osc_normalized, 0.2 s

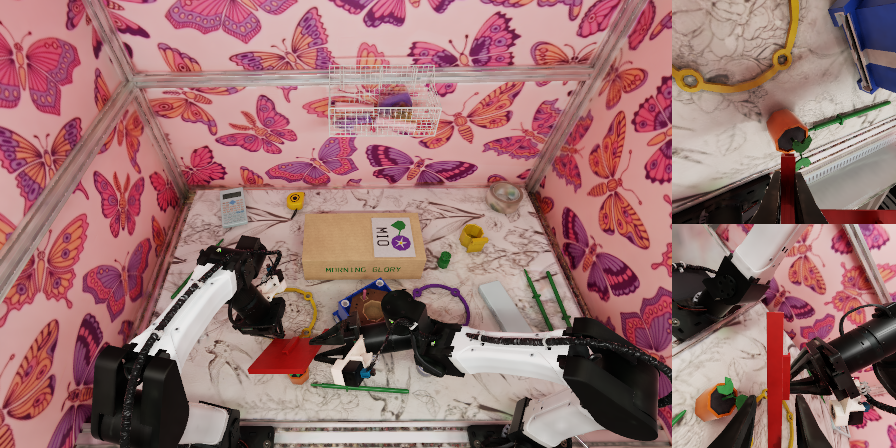R 134 105 184, -8 97 -23, 63 23 75, 30. L 190 196 123, -14 -36 -92, -12 -92 37, 10. Camera -128 62 880, 64 1 -77, 0 -100 -1

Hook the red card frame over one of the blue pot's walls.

[-0.001, 0.001, -0.004, -0.004, 0.005, 0.004, 0.32, 0.000, 0.000, 0.000, 0.000, 0.000, 0.000, 1.00]
